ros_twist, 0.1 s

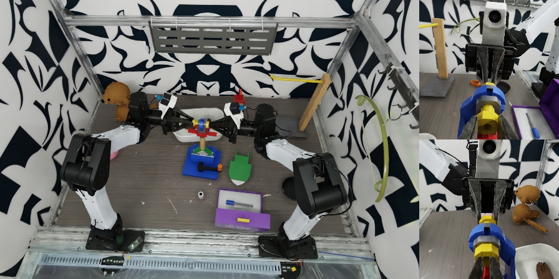R 348 -30 262, 12 99 -5, 99 -12 -1, 7. L 358 51 266, -11 -99 0, -99 11 5, 21. Camera -169 -36 925, 56 2 -82, 4 -100 0

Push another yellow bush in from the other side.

right_twist: {linear: {x: 0.000, y: 0.000, z: 0.000}, angular: {x: 0.00, y: 0.00, z: 0.00}}
right_gripper: {position: 0.007}
left_twist: {linear: {x: -0.001, y: -0.022, z: -0.001}, angular: {x: 0.00, y: 0.00, z: 0.00}}
left_gripper: {position: 0.000}
